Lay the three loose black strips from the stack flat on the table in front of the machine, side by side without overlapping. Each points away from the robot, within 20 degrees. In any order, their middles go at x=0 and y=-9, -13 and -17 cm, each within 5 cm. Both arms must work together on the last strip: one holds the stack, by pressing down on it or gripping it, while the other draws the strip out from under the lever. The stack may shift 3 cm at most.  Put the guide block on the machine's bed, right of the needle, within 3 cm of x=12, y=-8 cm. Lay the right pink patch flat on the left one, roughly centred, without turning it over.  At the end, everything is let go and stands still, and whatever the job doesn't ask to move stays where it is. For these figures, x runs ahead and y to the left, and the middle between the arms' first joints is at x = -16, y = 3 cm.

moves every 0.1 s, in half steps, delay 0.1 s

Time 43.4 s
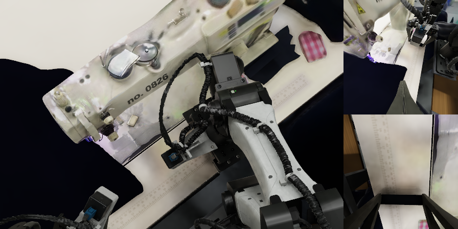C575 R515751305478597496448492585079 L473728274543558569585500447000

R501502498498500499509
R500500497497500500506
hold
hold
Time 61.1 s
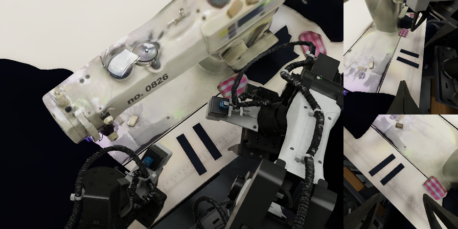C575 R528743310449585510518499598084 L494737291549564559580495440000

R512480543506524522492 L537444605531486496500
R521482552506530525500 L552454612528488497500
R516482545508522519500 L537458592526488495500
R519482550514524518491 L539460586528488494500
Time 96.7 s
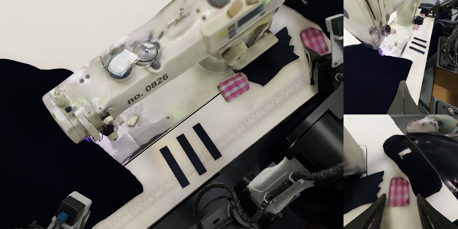C575 R574750354478556580596497529060 L463726271540561568586499450000

R492532494493498509500
R491536493491498511500
R491534493493498509500
R492528494494498508500
R494524495494498508500
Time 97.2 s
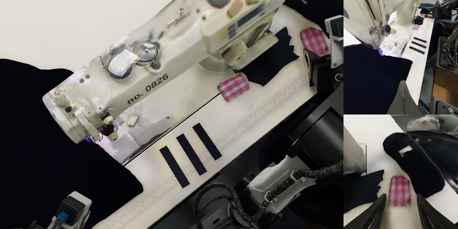C575 R573751354477556579596498529060 L463726271540561568586499450000

R494524495494498508500
R494524495494498508500
R494524495494498508500
R495520496495498506500
R497516495495500503500
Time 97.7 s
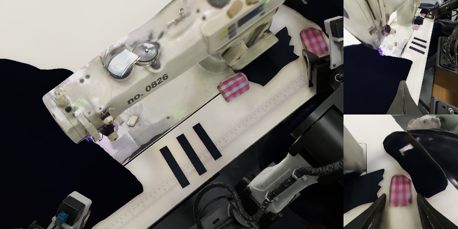C575 R573752354476557579596500529060 L463726271540561568586499450000

R497516495495500503500
R497516495495500503500
R497514495495500503500
R498514493495502503500
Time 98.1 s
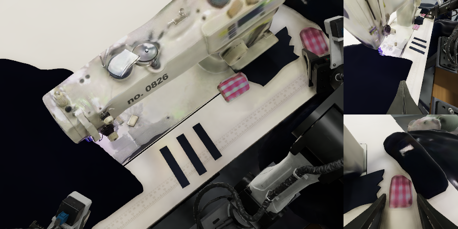C575 R573752355475556579595500530060 L463726271540561568586499450000

R498514493493502502500
R496514492493502502500
R497516490492502507494
R497514490491502508494
R499514492491502508500
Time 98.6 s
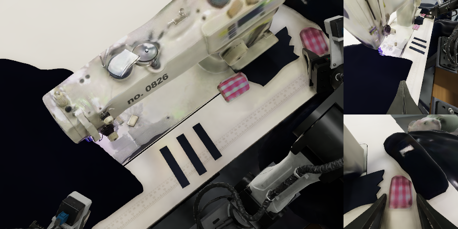C575 R573752355475555579595500531057 L463726271540561568586499450000

R497514490491502508500
R496514489491504508500
R496514489489504507500
R496514489489504507500
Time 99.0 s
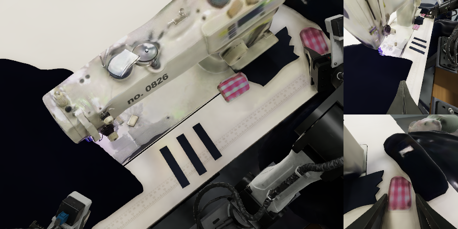C575 R573752355474555579595500531055 L463726271540561568586499450000

R497514488489504507500
R497514488489504507500
R497514488489504507500
R497514488491504505500
R497514488491504505500
R497514488491504505476
R497514488491504505476
R495514486489504507487
R494514488489504507488
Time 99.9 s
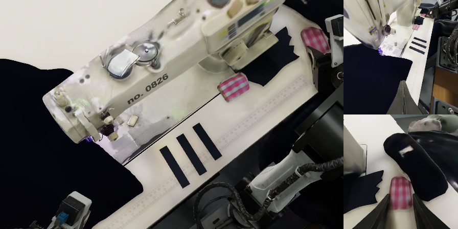C575 R573752355474555579595500531044 L463726271540561568586499450000

R494514488491504505488
R501484498501502498490
R508454509511500489490
R507456511511500489490
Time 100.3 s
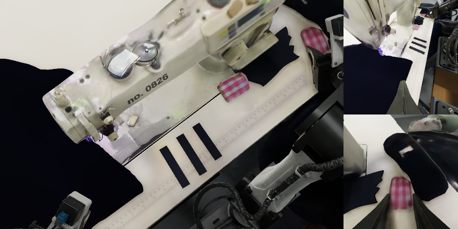C575 R573752355474555579595501531044 L463726271540561568586499450000

R507456511511500489490
R509458512514498488490
R510458513514498488490
R509458515514498488490
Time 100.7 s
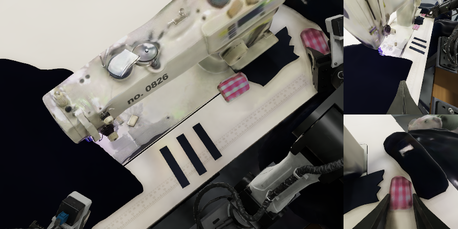C575 R573752355474556578595502530044 L463726271540561568586499450000

R509458515514498488490
R509460515514498488490
R507468513513498490490
R504478511511498493490
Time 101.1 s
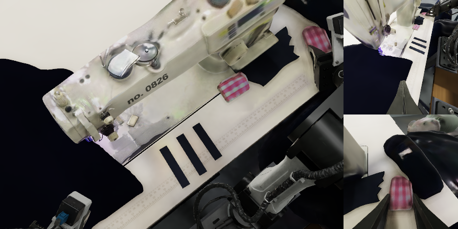C575 R574749355476556579595499530044 L463726271540561568586499450000

R503486510509498495490
R502490507508498496490
R501492506507498498490
R499494504
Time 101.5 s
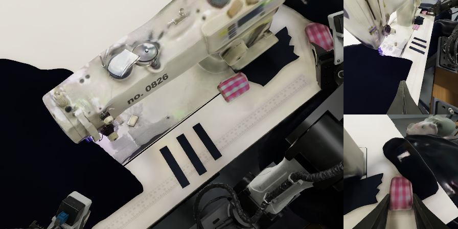C575 R574748356477554581595496530044 L463726271540561568586499450000

R498496503
R494498501
R494498501
hold
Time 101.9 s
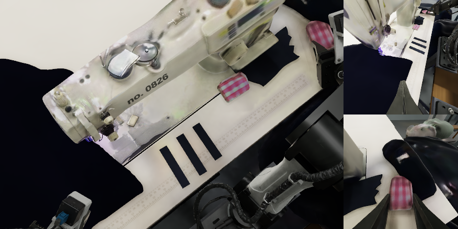C575 R575747356477553582595494530044 L463726271540561568586499450000

hold
hold
hold
R494492495
